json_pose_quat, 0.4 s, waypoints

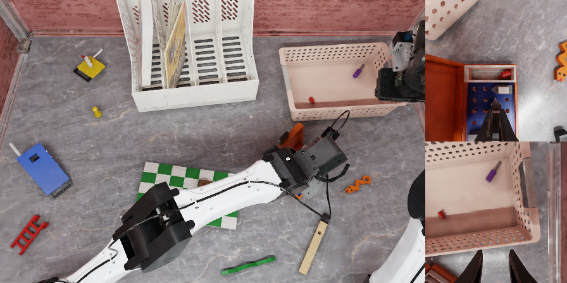R 477 -403 127, 35 -2 -94, -6 -100 0, 32. L 307 -215 47, 38 -34 -86, -67 -75 0, 8. Camera 12 -6 847, 42 1 -91, 2 -100 -1
{"right": {"position": [0.477, -0.403, 0.127], "rotation": [0.004, 0.983, -0.030, 0.180], "gripper": 0.032}, "left": {"position": [0.307, -0.215, 0.047], "rotation": [0.096, 0.901, -0.343, 0.246], "gripper": 0.008}}

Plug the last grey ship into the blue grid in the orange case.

{"right": {"gripper": 0.030}, "left": {"position": [0.308, -0.216, 0.046], "rotation": [0.098, 0.901, -0.344, 0.245], "gripper": 0.000}}
